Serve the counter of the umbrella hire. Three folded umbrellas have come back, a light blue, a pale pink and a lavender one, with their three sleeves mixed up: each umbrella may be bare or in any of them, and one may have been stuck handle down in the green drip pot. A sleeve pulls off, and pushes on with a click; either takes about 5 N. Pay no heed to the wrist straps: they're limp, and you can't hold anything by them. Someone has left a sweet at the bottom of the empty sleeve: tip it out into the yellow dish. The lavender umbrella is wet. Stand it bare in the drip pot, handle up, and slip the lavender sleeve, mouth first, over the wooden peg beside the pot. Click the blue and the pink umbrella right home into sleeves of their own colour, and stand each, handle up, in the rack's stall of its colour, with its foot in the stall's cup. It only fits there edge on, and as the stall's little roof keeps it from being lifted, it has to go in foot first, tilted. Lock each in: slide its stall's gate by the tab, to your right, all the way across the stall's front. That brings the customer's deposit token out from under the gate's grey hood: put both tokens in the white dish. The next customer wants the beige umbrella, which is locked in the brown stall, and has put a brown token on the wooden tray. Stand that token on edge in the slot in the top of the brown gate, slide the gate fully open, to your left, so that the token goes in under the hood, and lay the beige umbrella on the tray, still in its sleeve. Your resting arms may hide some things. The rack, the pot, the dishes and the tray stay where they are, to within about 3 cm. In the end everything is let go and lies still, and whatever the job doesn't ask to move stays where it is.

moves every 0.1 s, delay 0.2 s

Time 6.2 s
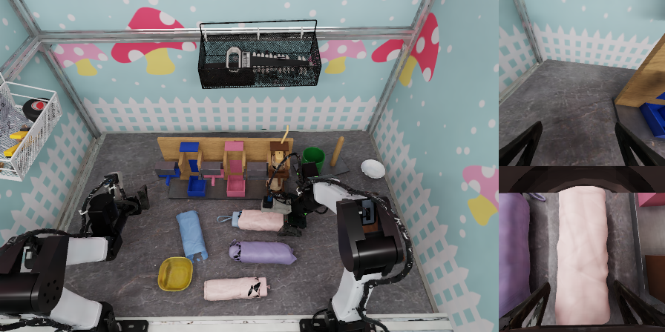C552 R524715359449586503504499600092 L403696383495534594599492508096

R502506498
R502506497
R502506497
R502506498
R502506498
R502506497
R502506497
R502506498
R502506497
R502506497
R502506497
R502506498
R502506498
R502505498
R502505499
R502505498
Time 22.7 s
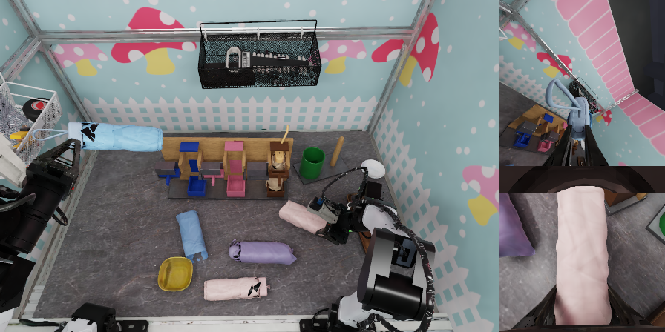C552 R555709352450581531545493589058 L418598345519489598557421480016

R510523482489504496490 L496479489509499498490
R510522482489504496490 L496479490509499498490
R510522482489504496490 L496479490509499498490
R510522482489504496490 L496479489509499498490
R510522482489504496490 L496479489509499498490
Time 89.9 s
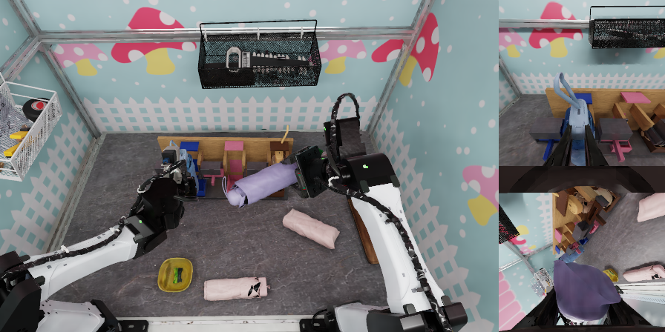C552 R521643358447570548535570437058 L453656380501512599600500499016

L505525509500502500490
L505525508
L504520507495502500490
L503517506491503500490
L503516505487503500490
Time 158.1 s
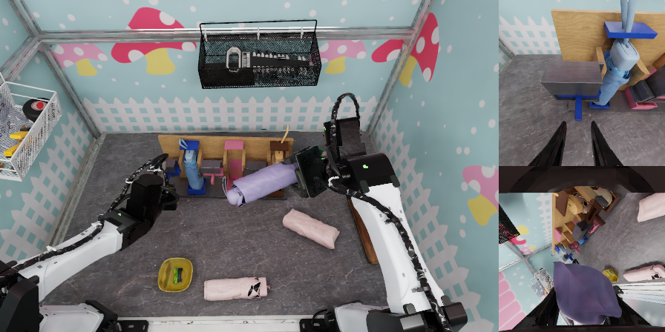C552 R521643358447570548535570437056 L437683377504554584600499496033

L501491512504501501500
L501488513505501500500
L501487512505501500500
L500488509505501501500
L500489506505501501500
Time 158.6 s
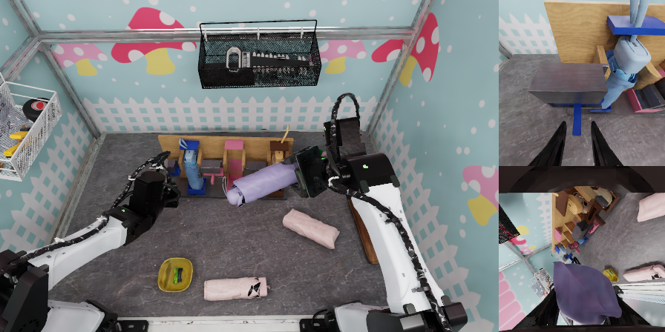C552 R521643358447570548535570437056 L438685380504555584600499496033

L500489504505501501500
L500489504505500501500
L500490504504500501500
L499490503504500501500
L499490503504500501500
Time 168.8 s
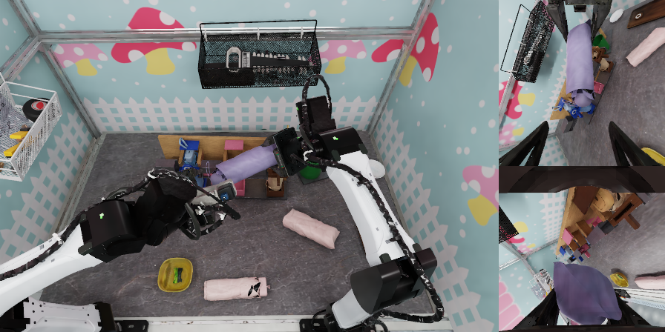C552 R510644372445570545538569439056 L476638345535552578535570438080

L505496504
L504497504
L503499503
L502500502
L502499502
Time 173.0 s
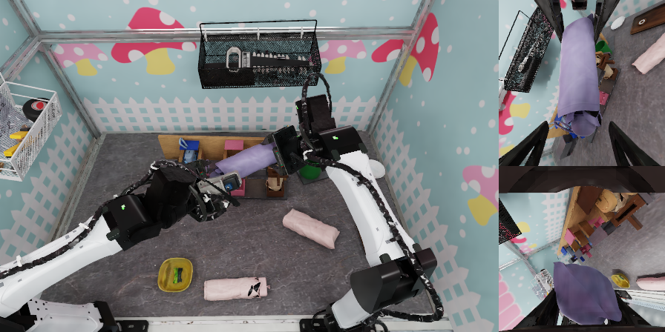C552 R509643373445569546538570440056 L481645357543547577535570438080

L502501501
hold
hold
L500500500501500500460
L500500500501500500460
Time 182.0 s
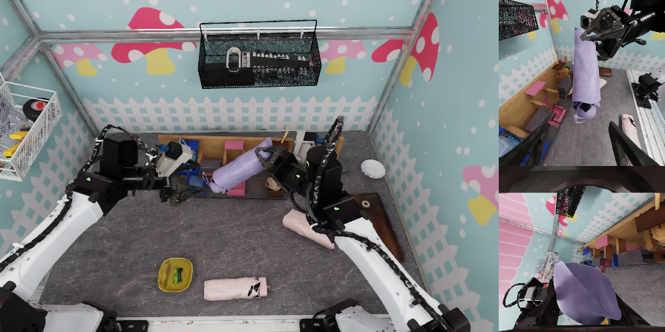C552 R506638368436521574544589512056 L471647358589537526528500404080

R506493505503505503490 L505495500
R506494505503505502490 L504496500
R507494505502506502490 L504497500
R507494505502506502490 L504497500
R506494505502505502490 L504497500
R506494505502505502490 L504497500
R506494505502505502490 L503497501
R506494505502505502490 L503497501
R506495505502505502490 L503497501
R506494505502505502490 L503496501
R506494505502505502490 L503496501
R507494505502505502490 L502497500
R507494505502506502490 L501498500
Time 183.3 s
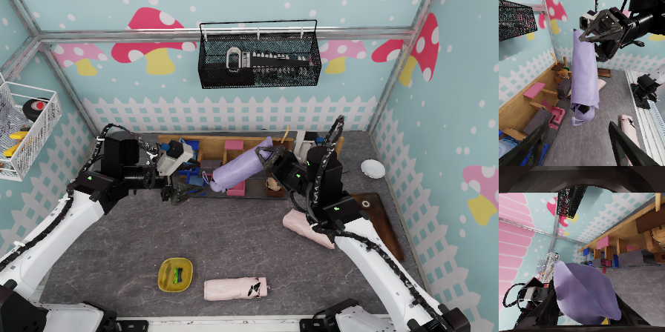C552 R506638368436521574543589512056 L472646358590536525527500404080

R507494505502506502490 L501498500
R507494505502506502490 L501498500
R506494505502505502490 L501498500
R506494505502505502490 L509502502
R505494504502504502490 L514505504
R505494504503504502490 L517508505
R505494503503504502490 L510507507
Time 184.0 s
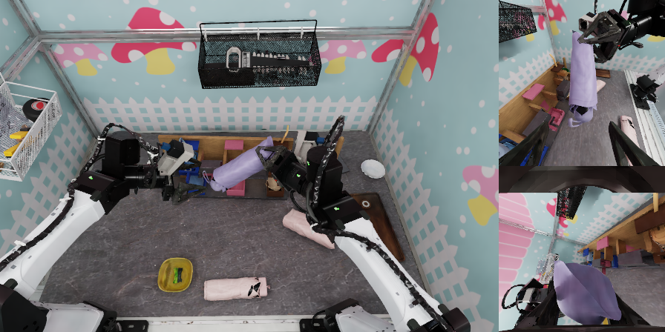C552 R507638368437521575543589512056 L473646357590535524526500403080

R505494503503504502490 L507508508500497500500
R504495503502504502490 L506508508500496501500
R504496503502503502490 L507510507500497501500
R504496503502503502490 L507513506499497501500
R504496502502503502490 L506513507499497502500
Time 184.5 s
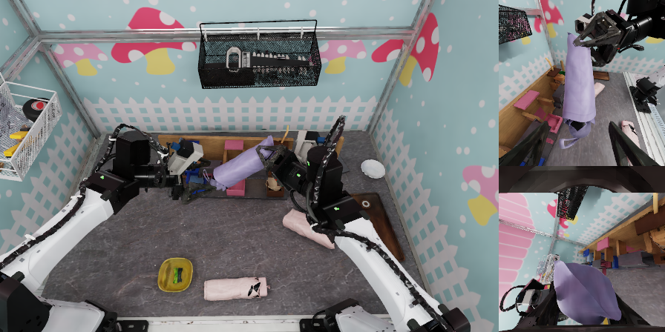C552 R507637368438520576543589512056 L479646358591533523524500403080

R504496503502503501490 L506514506499497502500
R504496503502503501490 L505514506499497502500
R504497503502503501490 L502512505499497502500
R504496502502503502490 L499511504499497502500
R504496503502503502490 L498511504499497502500
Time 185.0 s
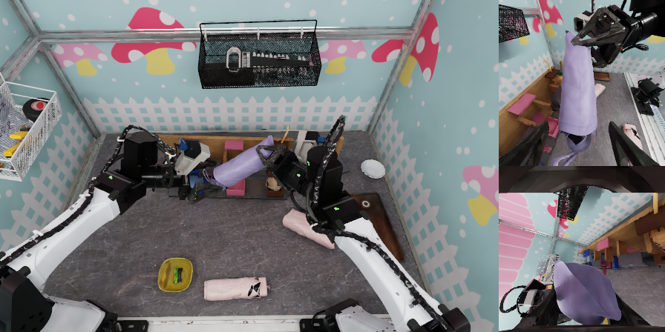C552 R507637369438520576543589512056 L482647359591533523524501403080

R504497503502503501490 L498511503498497502500
R504497503502503501490 L498512503498497502500
R504497502502503501490 L498512503498497502500
R504497503502503501490 L498512503498498502500
R504497503502503501490 L498512502498498502500
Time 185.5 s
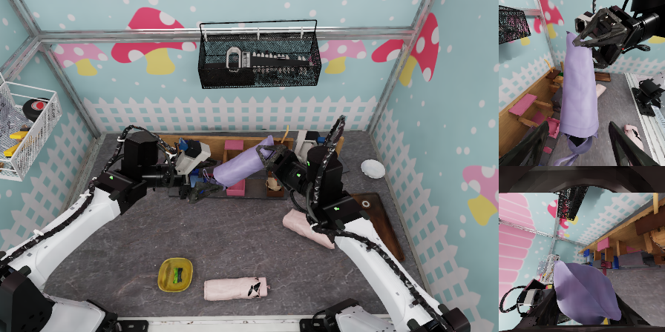C552 R507637369438520576543589512056 L482647359591533524525501403080

R504497502502503501490 L498512502498498502500
R504497502502503502490 L498512502498498502500
R504497502502503502490 L498512502498498502500
R504497502502503501490 L498512502498498502500
R504496502502503501490 L498510502499498502500
R504496502502503501490 L499506502
R504496502502503501490 L499502502
R504496502502503502490
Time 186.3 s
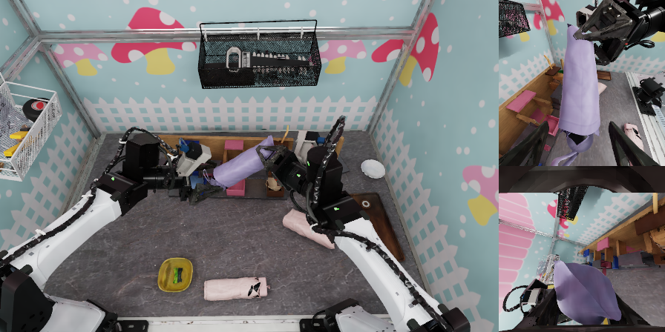C552 R507638369438520576543589512056 L482650360591534524526500403080

R504496502502503502490
R504496502502503501490
R504496502501503501490
R503496502501502501490
R503496501
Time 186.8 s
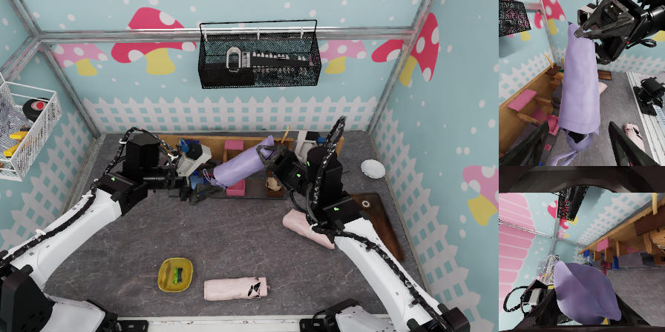C552 R507637369438519576543590512056 L482650360590535525526500404080

R503496501
R503496501
R503496501
R503496501501502501490
R503496501501502501490 L500503499
R503496501 L499506498
R503496501 L499509497
R502496501 L499506497
R502496500 L499500498
R501496500 L500496499
R501496500 L500496499
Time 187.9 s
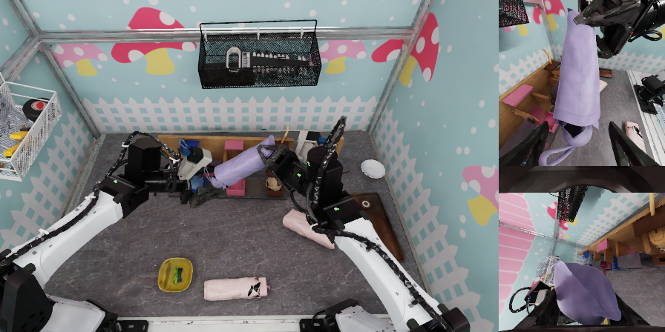C552 R508637369439519577543590511056 L481654360590536525527498404080

R501496500 L500496498
R501496500 L499497498
R501496500 L499497498
R501496500 L499497498
R501496500 L499497498
R501497500 L499497498
R500498500 L499497498
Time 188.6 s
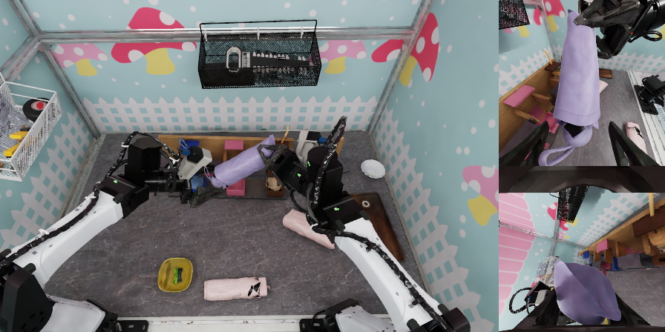C552 R508637369439519577543590511056 L481653360590536525527499404080

L500497498
L499496498
L499496498
L500496498
L499496498
L500496498
L500496498
L500496498
L499496498
L500496498
L500496498
L499496498
L499496498
L500496498
L500496498
L502493499
L504491500
L504491500
L503491500
L502491501
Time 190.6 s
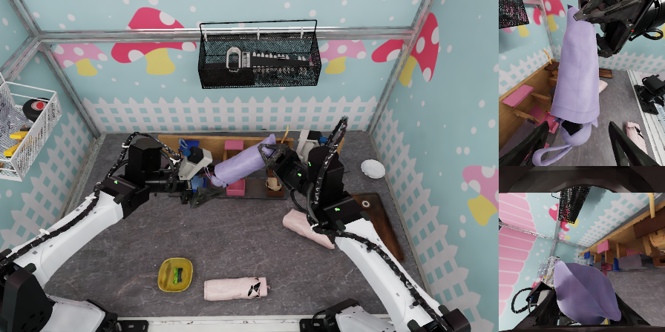C552 R508636369439518577542590512056 L482654360590536525527499404080

L502491501
L502491501
L502491501
L502491501
L502491501
L502493501
L501497500
hold
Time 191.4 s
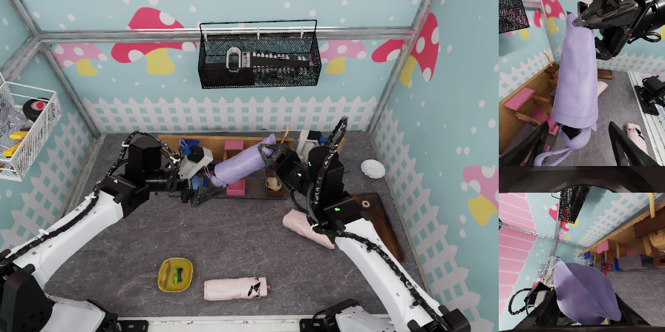C552 R508636369439518577542590512056 L482652360590535525527501404080

hold
L500502500
hold
hold
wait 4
L500501500499500500460
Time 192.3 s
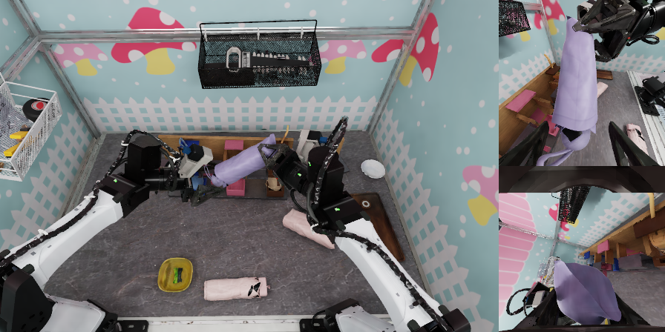C552 R508636369439518577542590512056 L482651360590535525527501404080

L500501500499500500460
L500501500499500500460
L501500499500501500460
L501501499499501500467
L501501499499501500472
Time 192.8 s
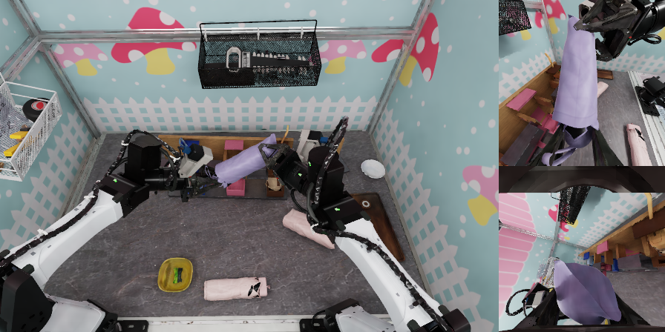C552 R508637369440518578543590512056 L482651360590535526527500404031

L501501499500501500472
L501501499500501499472
hold
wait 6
L501501499
L501501498
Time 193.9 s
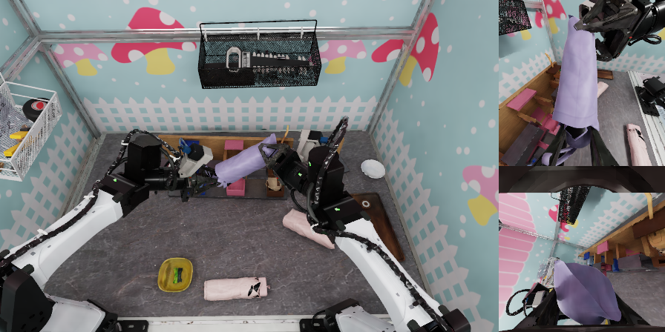C552 R508636370440518578542590512056 L482651360590535526528500404029

hold
L500501498
hold
L500501498
L500501498
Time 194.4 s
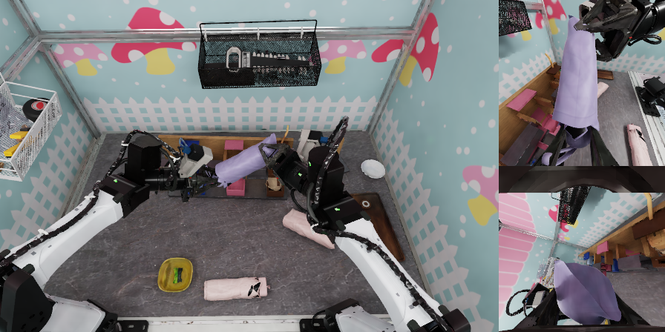C552 R508636370440518578543590512056 L482651360590535526528501404029

L500501498
L500501498
L500501498
L500501498
L500501498
L500501498
L500501498
L500501498
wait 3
R505498501 L492505496
R509496502 L483509494
R515492504 L473514491
R521487508 L465516488
R527481509503503500490 L457517487
R523481506 L456515484503501501490
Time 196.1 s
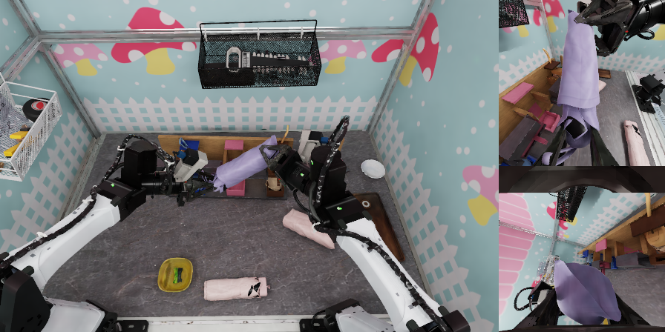C552 R511637370439520577542590511056 L478656358591534524527497404029

R523483506 L454516482503502502490
R523486506 L455518482503502502490
R522491515500498492490 L471519476502503506490
R522502525499498486490 L487514471504505510490
R523513537499499478490 L507507466505507515490
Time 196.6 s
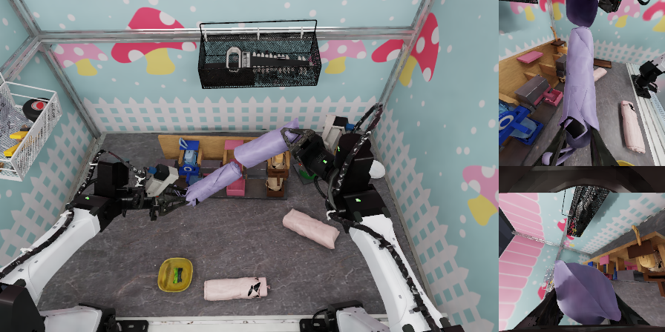C552 R522625374442511581540590517056 L459667354589538526530493405029

R525520542499500474490 L516506464505506520490
R532522549501501468490 L511504477505502517490
R540523554502501463490 L500500493505498511490
R549527557502501460490 L492496507506495506490
R554534556501500459490 L492493510507496504490
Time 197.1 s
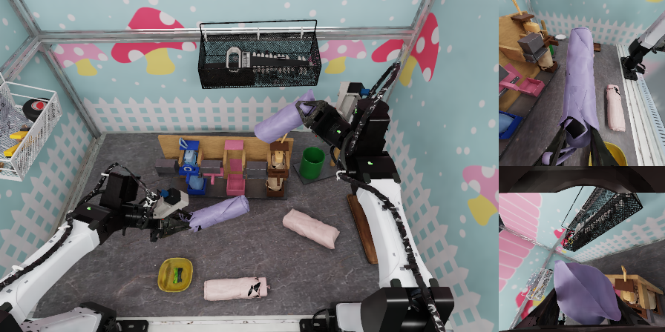C552 R533617391448514584561575526056 L463673339584552514520494402029

R555542549499498460490 L495490509507497502490
R554547543497497461490 L496489508507498501490
R550550534495496465490 L496488509508498501490
R547550529494495468490 L496488509508498501490
R544551522493495472490 L496488509508498501490
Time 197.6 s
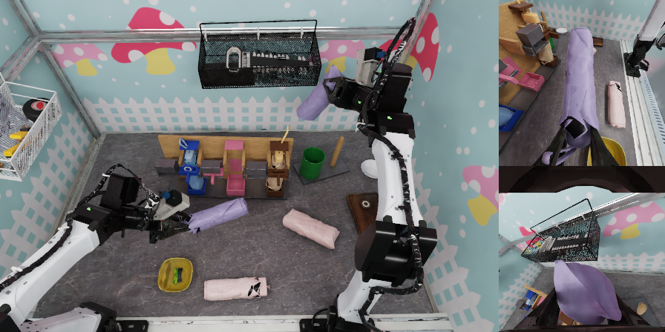C552 R556618415461523589589535530056 L462675339582555515522494403028

R543551519493495474490 L496488508508498501490
R534552513491495479490 L496488508507498501490
R527551509490495483490 L497487508507498500490
R515549503489496490490 L498487507507499500490
R507546499489496494490 L498487507507499500490
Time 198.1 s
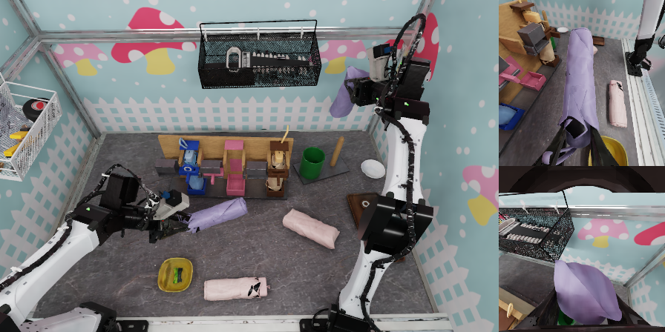C552 R574625425469530590595502532056 L461675340581556516523495403028

R502541497489497498490 L498487507507499500490
R501539497489498500490 L499487507506499500490
R501534497490499501490 L499487507506499500490
R501530497490499501490 L499487506506499499490
R501527496491499501490 L499488505505499499490
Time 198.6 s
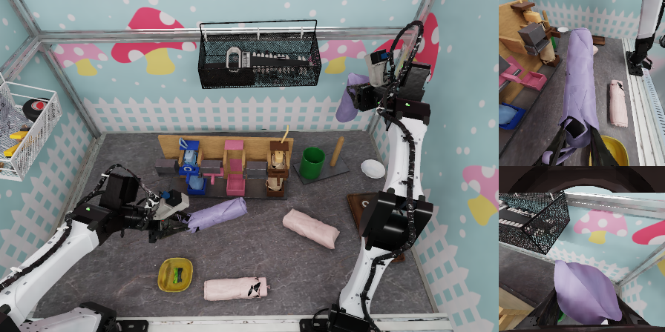C552 R577631426469534589594495534056 L461675340581556517523496403028

R501526496491499501490 L499489505505499499490
R501526496491499501490 L500489505505499499490
R501527496490499501490 L500490505505499499490
R501527496490499501490 L500490505505499499490
R501527496490499501490 L500490505505499499490
R501526496490499501490 L500490505505499500490
R501527496490499502490 L500490505505499500490
R501527496490499502490 L500491505504499499490
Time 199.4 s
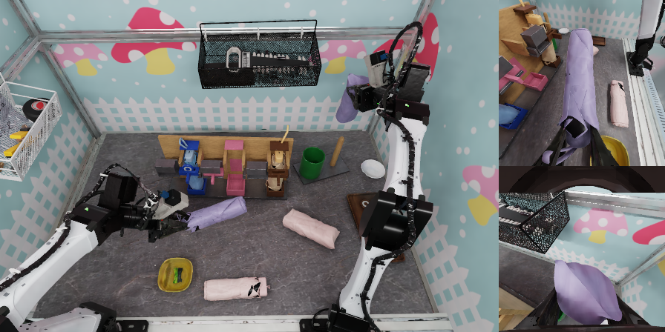C552 R577631426469534589594494535056 L461674340581556518524497403028

R501527496490499502490 L500491505504500499490
R501527496490499502490 L501491504504500499490
R501527496490499502490 L501491504504500499490
R501528496490499502490 L501491504504500499490
R501528496490500502490 L501491504504500499490
R501527496490500502490 L501491504504500499490
R501527496490500502490 L501492504504500499490
R501527496490500502490 L501493504503500499490
R501527496490500502490 L500496503
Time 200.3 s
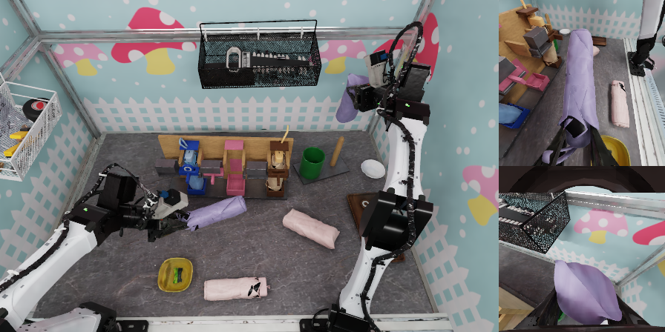C552 R577631426469534589593494535056 L461673340581556519524499403028

R501527496490500502490 L500498502
R501525497491500502490 L500499502
R501522498492500501490 L500499502
R501516499495500501490 L500499502
R501512500496500501490 L500499502
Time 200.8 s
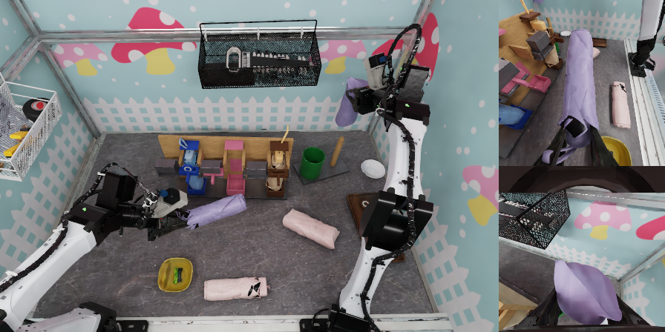C552 R577634425469538587593496535056 L461672341581555520524500403028

R501509500 L500499502
R501506500 L500499502
R501506501
R500506501
R500505501
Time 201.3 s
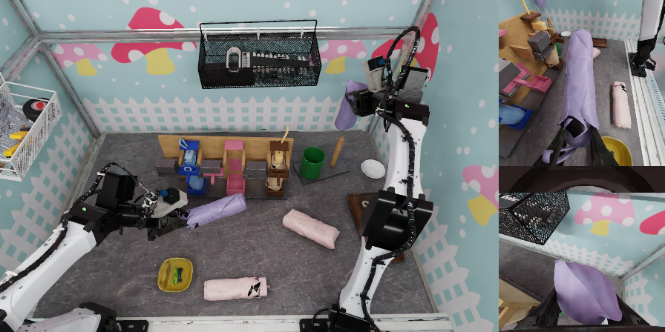C552 R577636425468540586593498535056 L461672341581555521524501403028

R500505501
R500504501
R500504501
R500520501
R500534501
R500534500
R499518499504500498490
R499499500509500497490
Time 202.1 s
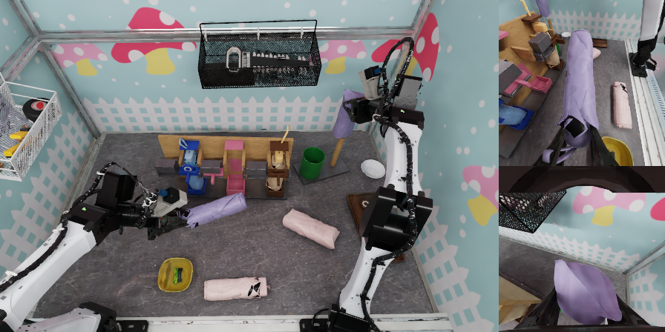C552 R577649425468545583594502535055 L461671341581554521524501403028

R499498500510500496490
R499500501510500497490
R499508501509500497490
R499514501508500497490
R499511502508500497490
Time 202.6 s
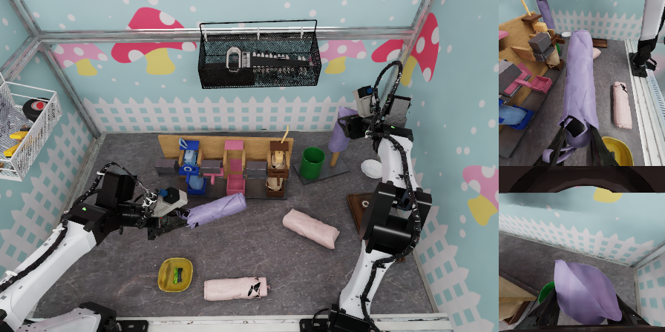C552 R577663424467546582594503535055 L461672341581555521524501403028

R499511503509500497490
R500511505509500497490
R499514504508500497490
R499505505507500498490
R500506506506500498490
